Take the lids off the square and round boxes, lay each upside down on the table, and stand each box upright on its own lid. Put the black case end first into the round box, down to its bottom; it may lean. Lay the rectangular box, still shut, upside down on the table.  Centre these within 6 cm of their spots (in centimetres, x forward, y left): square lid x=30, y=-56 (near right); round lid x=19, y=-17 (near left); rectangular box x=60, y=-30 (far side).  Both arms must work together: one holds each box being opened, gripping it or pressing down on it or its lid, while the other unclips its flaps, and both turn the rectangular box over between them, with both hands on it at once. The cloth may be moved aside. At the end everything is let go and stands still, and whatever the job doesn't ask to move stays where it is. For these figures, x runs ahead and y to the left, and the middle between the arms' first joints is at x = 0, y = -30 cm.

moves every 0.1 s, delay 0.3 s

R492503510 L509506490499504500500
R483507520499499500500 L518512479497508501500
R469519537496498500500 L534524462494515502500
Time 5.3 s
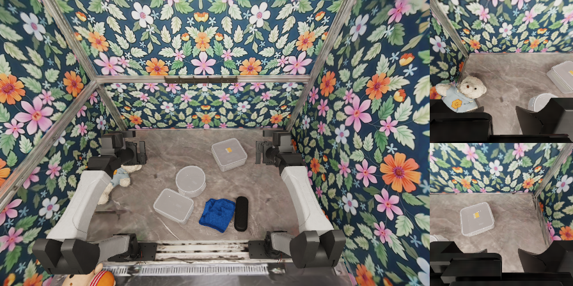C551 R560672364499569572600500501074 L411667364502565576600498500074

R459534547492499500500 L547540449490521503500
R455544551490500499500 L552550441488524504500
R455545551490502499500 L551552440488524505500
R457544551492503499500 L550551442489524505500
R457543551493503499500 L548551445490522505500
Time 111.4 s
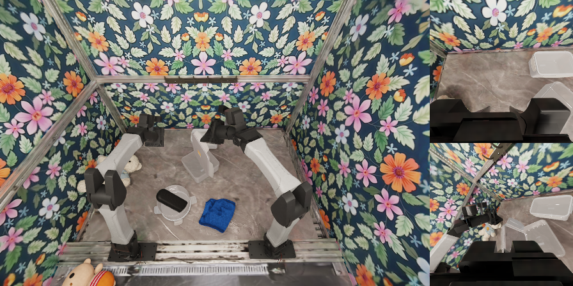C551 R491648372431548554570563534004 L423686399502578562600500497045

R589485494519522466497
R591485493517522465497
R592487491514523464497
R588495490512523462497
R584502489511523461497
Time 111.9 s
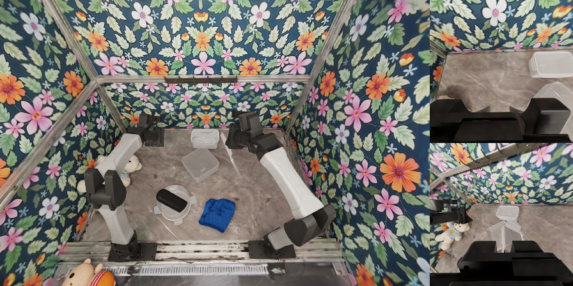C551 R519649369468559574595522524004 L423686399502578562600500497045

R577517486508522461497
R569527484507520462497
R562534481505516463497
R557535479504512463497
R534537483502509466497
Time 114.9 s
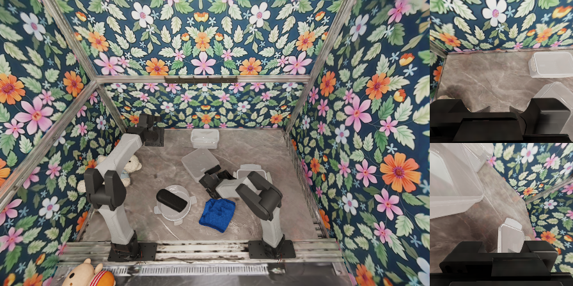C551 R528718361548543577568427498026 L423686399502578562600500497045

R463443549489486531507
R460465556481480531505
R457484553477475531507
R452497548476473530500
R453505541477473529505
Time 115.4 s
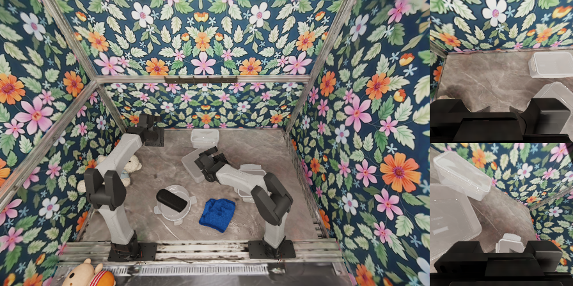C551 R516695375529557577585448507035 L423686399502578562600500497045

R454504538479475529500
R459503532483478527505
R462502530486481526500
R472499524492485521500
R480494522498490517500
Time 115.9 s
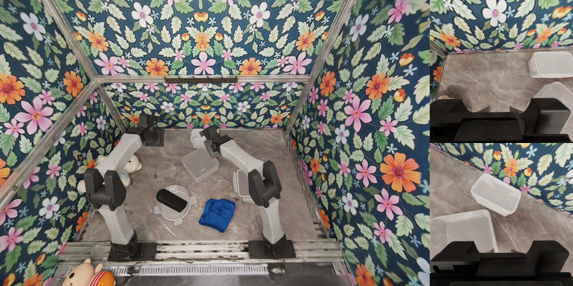C551 R502699394487581557590485542042 L423686399502578562600500497045

R490489514500494511500
R495485511502497508500
R496495501500498503500
R497506491496498500500
R499506493497498499500
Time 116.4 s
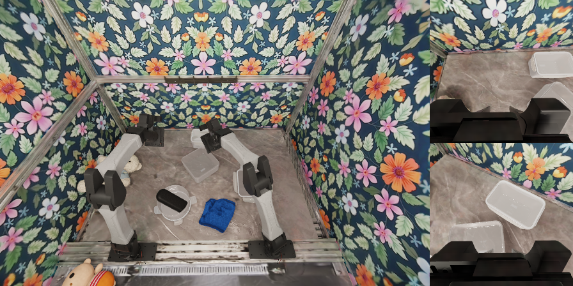C551 R494702399466581547585504553044 L423686399502578562600500497045

R501505495497499500500
R501504496
R502504496
R502504496
R502503497
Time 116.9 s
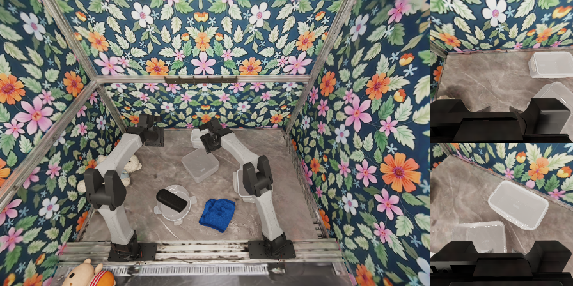C551 R494702399465582546584506554044 L423686399502578562600500497045

R502501498
R502501498
R502501498
R502501498
R502501498
R502501498
R502501498
R502501498
R502501498
R502500499
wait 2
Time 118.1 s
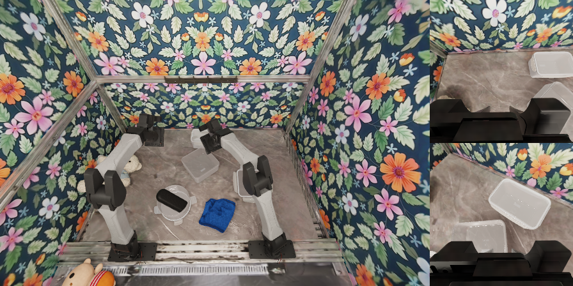C551 R494703398465582544584506554044 L423686399502578562600500497045

R501499501
R501499501
R501499501
R501499501
R501499501
R501499501
R501498501
R505508507501496500500
R509517514502491500500 L501500500
R508527512502492500500
R509533508500495500500
R507529503499498499491
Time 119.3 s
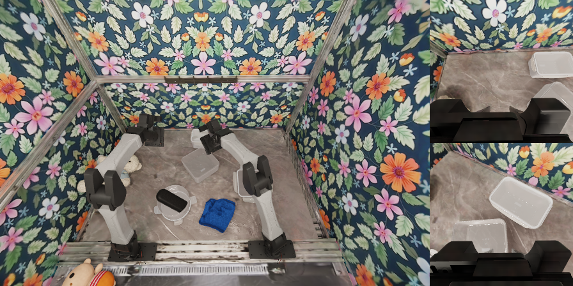C551 R493704398463582543581506558044 L423686399502578562600500497045

R502522502500499500491
R502512503501500500484
R502506503501500500489
R502503503501500500474
R502502504501500501486
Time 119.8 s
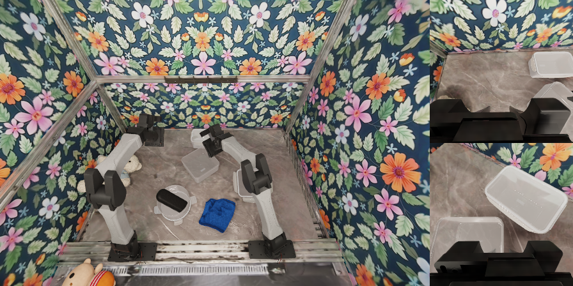C551 R495715399462583541579506561027 L423686399502578562600500497045

R502502503501501501492
R502502503
R502502503
R503502502
R503502502
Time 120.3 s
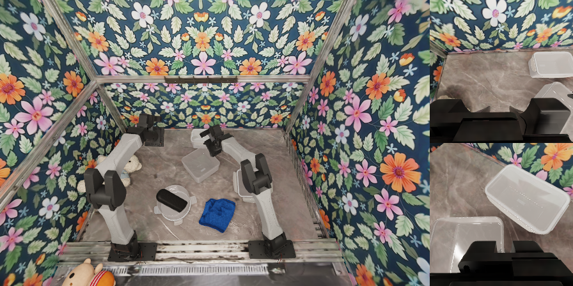C551 R495715400461582542578506562004 L423686399502578562600500497045

R503502502
R502488504502501501497
R501474506503501502497
R514461497503504502497
R527449490504507502497
R546444484506512503497
R557441483508516504497
R564447483509519504497
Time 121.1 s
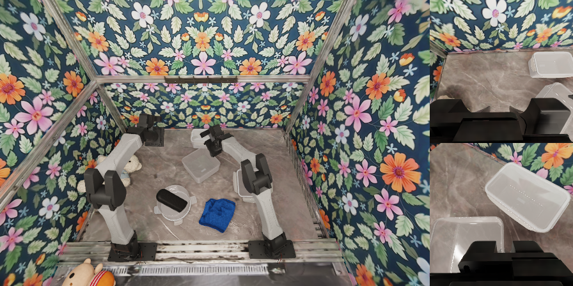C551 R498715397463584539579507561004 L423686399502578562600500497045

R566457481508520503497
R566468477506520502497
R566474476506520501497
R566475476506520501497
R566476476507520501497
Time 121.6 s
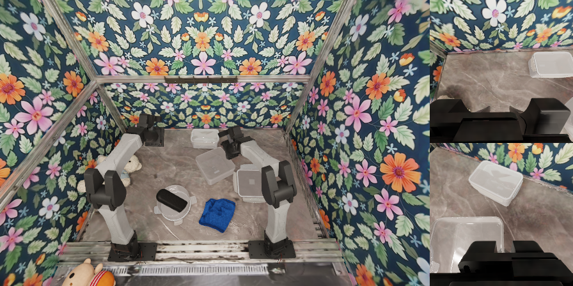C551 R524704385470583548589506544004 L423686399502578562600500497045

R566477477507520501497
R566480476507520501497
R565483476507519500497
R563486476506517500497
R553488481506514499497
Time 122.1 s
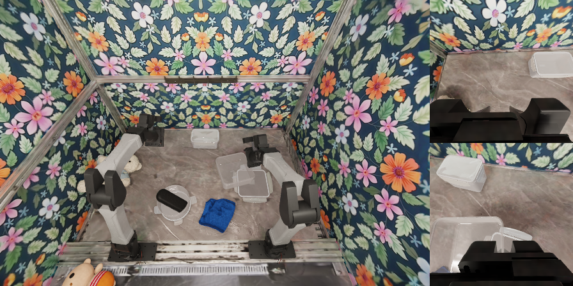C551 R552702372484583553598506520004 L423686399502578562600500497045

R544490485506510499497
R527491491506505499497
R517491496507503500497
R507501501506500500497
R503512503504500501497
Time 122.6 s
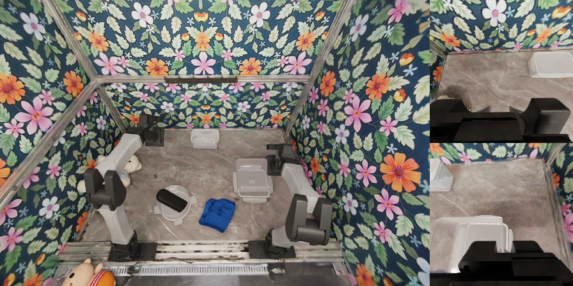C551 R574704362497584555600505498004 L423686399502578562600500497045

R501516503
R501518502
R501514501
R501509502
R502502504
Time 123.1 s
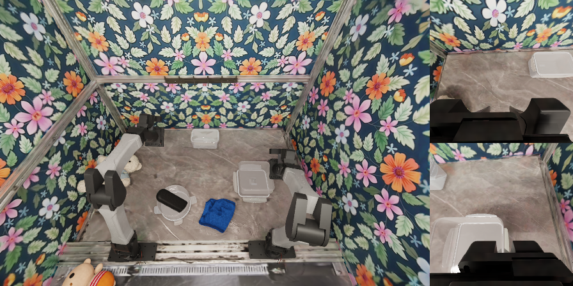C551 R575712361497582557600505499004 L423686399502578562600500497045

R502500503
R502495503502500500514
R502490504502501500513
R503487506503501500526
R503485507504501499511
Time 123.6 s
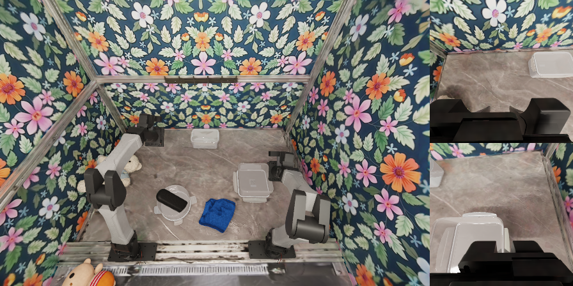C551 R575714361496582557600506499004 L423686399502578562600500497045

R504474509505501499509 L503492504506504502500
R504465509506501499500 L505483508511509503500
R504449511508501498500 L510490513516519508492
R505437513510500498500 L512501512517527514492
R487444535515483494500 L515514511517533518494
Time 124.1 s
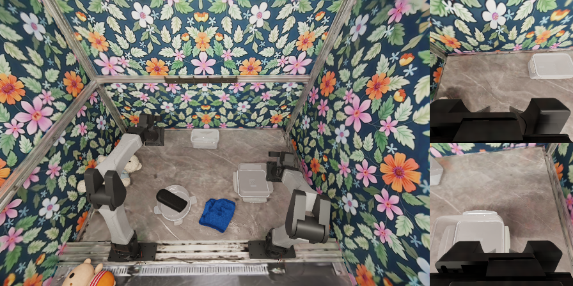C551 R574714360495584554600507499031 L424684402503574567600500495045

R469457555518466490500 L517522510515536521500
R456474563520454487493 L516533511513537523493
R451486563520450485493 L516539514513538523500
R453490559522450484493 L515543515514538523493
R453489560525449483500 L513549515513537524500
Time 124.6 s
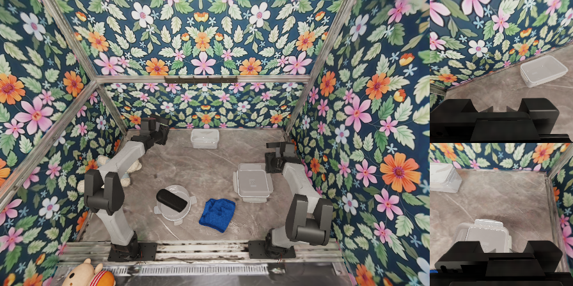C551 R568700372486577562597499524028 L430683411520553583590523464030

R452488561529450483493 L514549514513537524493
R451489561531450483500 L515542517516538523500
R449492560533451484493 L514536519519538522492
R448493560535451484500 L514533521520538522500
R447495559537452484495 L517534521521538521493
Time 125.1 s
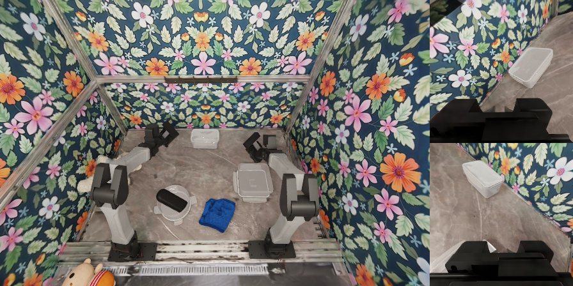C551 R550704395458564564563469572013 L439690421546538580557556440016

R445495558539453485500 L519528522523539520500
R443497557541454487500 L520527522525539520500
R442499556543455488500 L520529521525539519500
R444503550541460490500 L523535518525537517500
R446505544540464492500 L525538515524535515500
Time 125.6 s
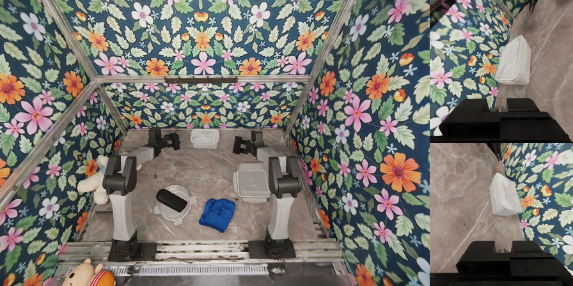C551 R532711419432549554509432573006 L446702430571536561511579440008

R458497531532475496494 L520528510520525511492
R470487522525483498494 L516516507518517507492
R481480514516491499500 L508506504512510503500
R488476512512495500500 L504505503507506502500
R491490503505497500500 L502517496500504501500
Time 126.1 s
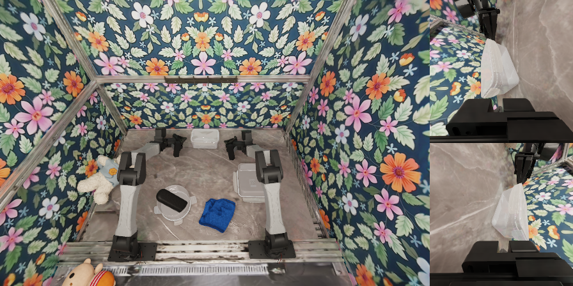C551 R516721434417538540479411540000 L455714436583537541478590462000

R492506495499497500500 L501531490495503501500
R492507495 L500532490495502501500
R493506495 L500531491495501501500
R493505496 L500531491495501501500
R493504497 L499531491495501501500
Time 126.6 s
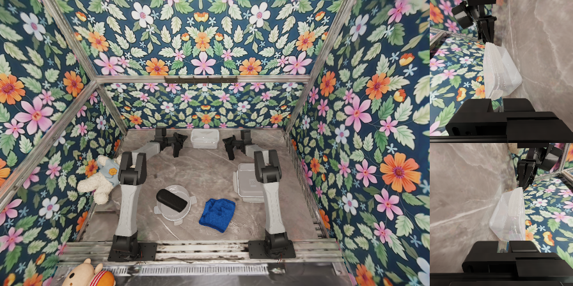C551 R514718435415536539477409534000 L456711436585536539476592468000

R493504497 L500530491495501501500
R494504497 L500530492495501501500
R494504497 L500530492495501501500
R494504497 L500529492495501501500
R494504497 L500529492495501501500
R494504497 L499529492495501501500
R495504497 L500529492495501501500
R496503498 L500529492495501501500
R499501499 L499529492495501501500
R500501500 L500530492495501501500
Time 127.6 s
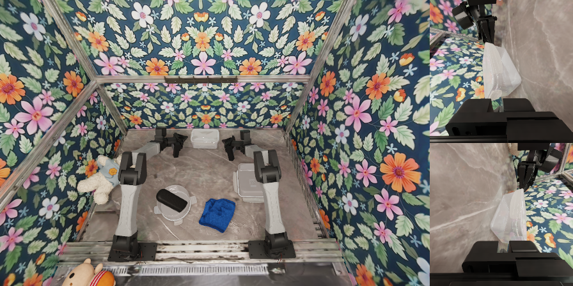C551 R513719435415536538477409534000 L456711436585536539476592468000

L500529492495501501500
L500529492495501501500
L500529492495501501500
L500529492495501501500
L500529492495501501500
L500527492496501501500
L500519494497501501500
L500507497
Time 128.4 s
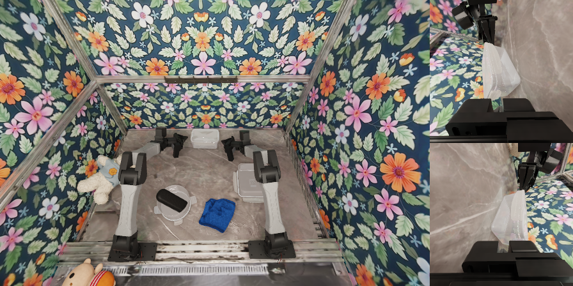C551 R512720434415536538477409535000 L456714436585537539476591466000

L500498500
L500497500
L500497500
R493498501501500500500 L509491504503501499500
R486497502502501500500 L517485508505501499500
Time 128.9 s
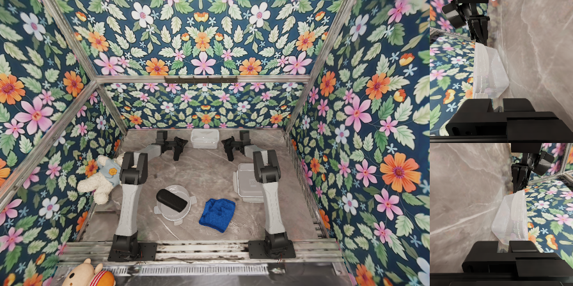C551 R512720434415536538477409535000 L455719434584539537475590464000

R480492505503501500500 L523486507505501499500
R477489508504501500500 L525488507504500499500
R475486504503499502500 L527486503503502498500
R473481501504496503500 L527485499502505497500
R463477493504491505500 L538482490502510495500
R453473486504487506500 L549478484503514493500
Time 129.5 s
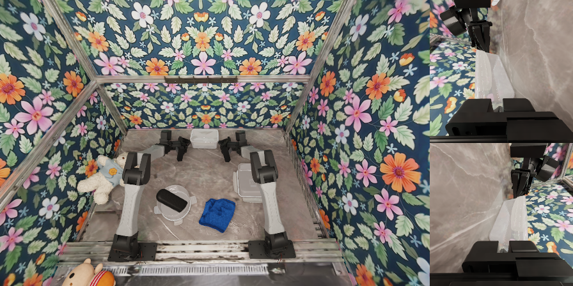C551 R506720434414536537476409532000 L462718434585537536474591467000

R458455485499490512500 L544459482498511487500
R463438483494493518500 L540440480493508481500
R465429481489495523500 L538433476487507477500
R466422478486494526500 L536428473482508475500
R467420477475495530500 L535429471472506471500
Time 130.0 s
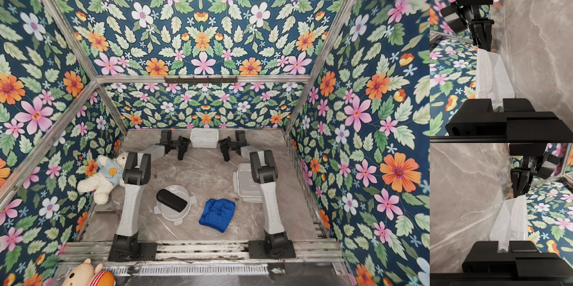C551 R506719435414534538480409536000 L462716435586534539479591465000

R468423476465495532500 L534437468462505468500
R470448472454495533500 L533448465452505467500
R471468471447495533500 L531457465447506467500
R471469471444494533500 L529469465443506467500
R472468472444494532500 L528478466441506468500
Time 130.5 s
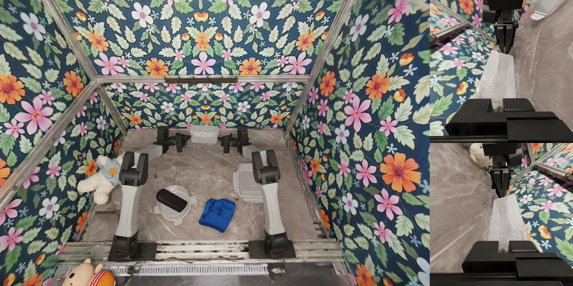C551 R506710433411520540513427567000 L462706433590520540512575435000

R474469473443493531500 L527480466439506468500
R476472472441493531500 L526482468438507469500
R477480475438495527500 L526487472435505472500
R477486477434496523500 L525491477433504476500
R477486482435498521500 L523489482435502478500
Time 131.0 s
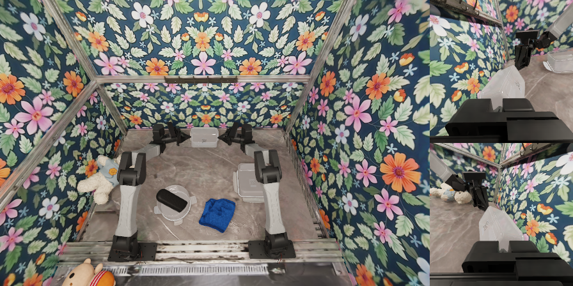C551 R506706428407509537536492593000 L462703429592508538537509408000

R476485484438499520500 L523484486439500479500
R476484486439501520500 L523482488441499479500
R476482488441502520500 L523481490441498479500
R476480489441504520500 L523483491441496479500
R477480491441505520500 L524484491441495479500
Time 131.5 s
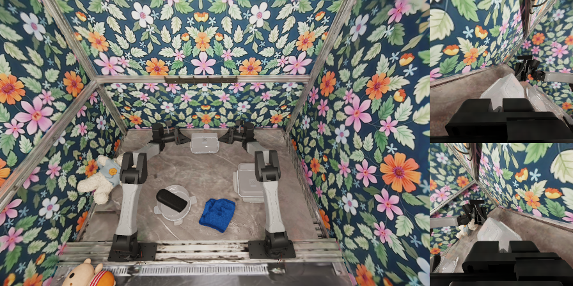C551 R506709425408514536535570562000 L462707426592513538535430438000

R476484493453504514500 L525490492452496485500
R475489495464502508500 L526495494463498491500
R474493496475501504500 L527499495473500496500
R473497497481501501500 L528501496480500498500
R472500497488499499500 L530500495488502500500
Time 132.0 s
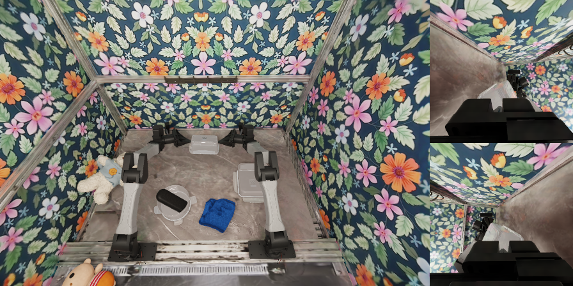C551 R505710422409522534523597497000 L462710424590520538521402503000

R471502497494498497500 L531499495494504502500
R476497499500498498500 L526495498500504501500
R481494501503499499500 L520491500504503501500
R489493504504500499500 L512490502504502501500
R496492507504502498500 L505489505505500501500
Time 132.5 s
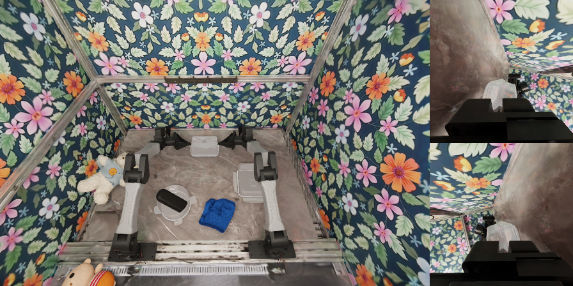C551 R505713423410530532523594476000 L462715424588530536521406525000

R504491511505504498500 L497488509505498501500
R511489514505506497500 L490487512505496502500
R524480513508507496500 L477477511509495503500
R536470512512507495500 L464468509512494504500
R536457509519506492522 L464456507519495507522
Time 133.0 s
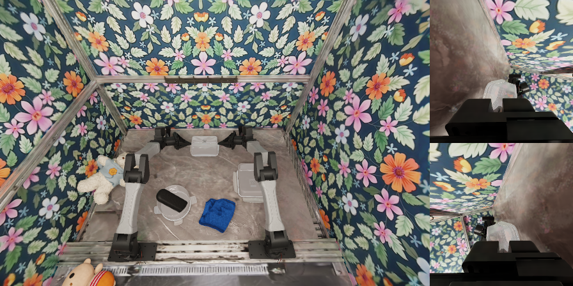C551 R505713423410530532523594476000 L462715424588530536522406525000

R533440510527504490522 L466441508527497510522
R524427511534502487540 L475429509533499513539
R517425509536500486520 L482427506535500515520
R517432507535500485532 L483433504534500516532
R518440505534501484519 L482440503533500516519
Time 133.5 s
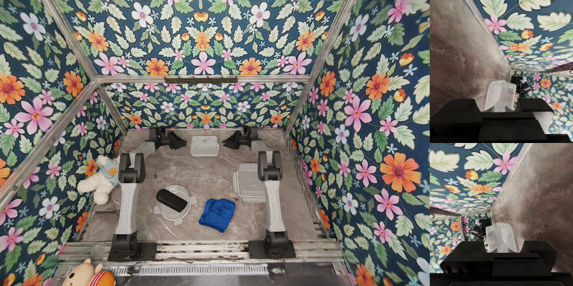C551 R514709423414532538530595489034 L453709424585531542529405511034

R520443508531502486518 L480444506530499514518
R522441512530502488506 L478443509529499512506
R520451512522503492505 L480453509521498509500
R517457511517503495500 L483459509516497506500
R507485506507503497500 L492486505507498503500
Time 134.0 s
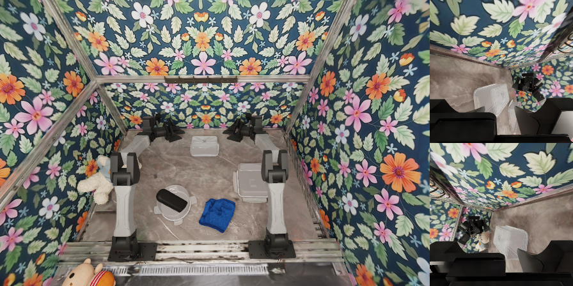C551 R516694423416530545543587522075 L451693425583528548543412478075

R499509501500501497500 L500510501500499502500
R499508501 L500509501
R502506503499502498500 L497508502
R502504504 L497506503
R502502504 L497505503
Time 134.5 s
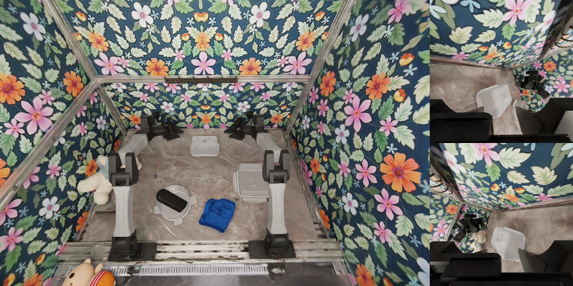C551 R518694424417531546546584527075 L449693425582529549546415474074

R502500504501503499500 L497504503
R502499504502503499500 L497504503
R502499504501503499500 L497504503
R502497504501502499500 L497504502
R502495505502502499500 L497504502
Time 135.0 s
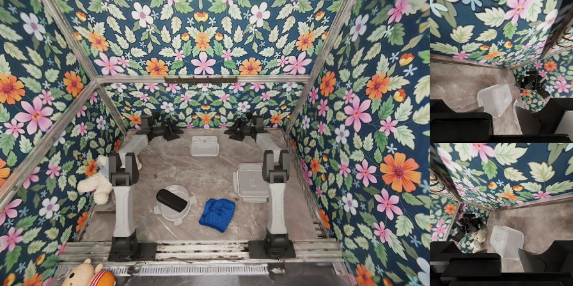C551 R518696423417532545546585526075 L449693425582529549546415474074

R502495505502502499500 L497503502
R502495505502503499500 L497503502
R502495505502503499500 L497502503
R502495505502502499500 L497502503
R502495505502502499500 L497502503
R502495505502502499500 L497502503
R502495505502503499500 L497501503
R502495505502502499500 L497501503
R502495505502502499500 L497501503
R502495505502502499500 L497501503
R502495505502503499500 L497501503
R502495505502502499500 L498501502
R502495505502502499500 L498500502
R502495505502502499500 L498500501
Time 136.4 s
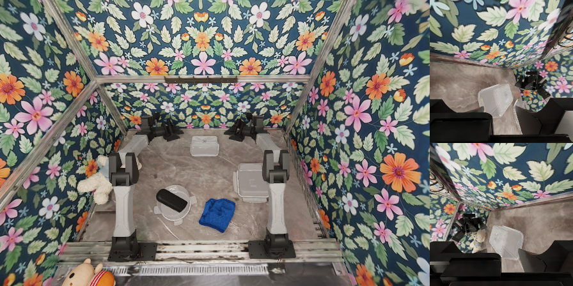C551 R518696423417532545546585526075 L449694425582530549546415475074

R502495505502502499500
R502495505502502499500
R502495505502502499500
R502495505502503499500
R502495505502502499500
R502495504
R501495503
R501494503
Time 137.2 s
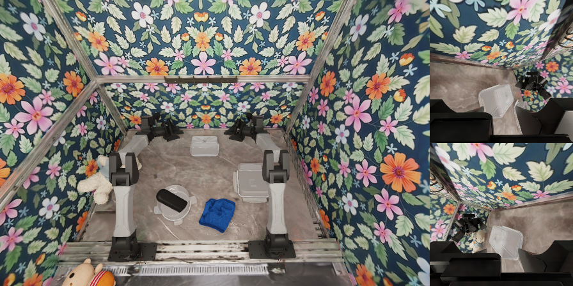C551 R518696424417532546547585525075 L449694425581530550547415474074

R501495503
R501494503
R501494503
R501495503
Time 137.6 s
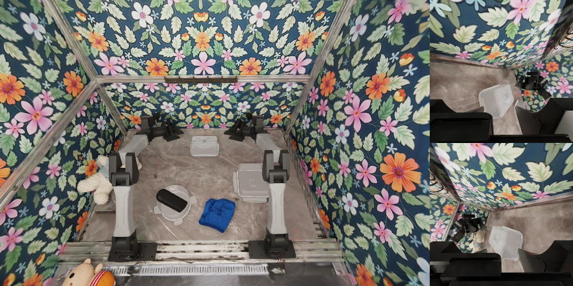C551 R518696424417532546547585525075 L449695425581530550547415475074

done
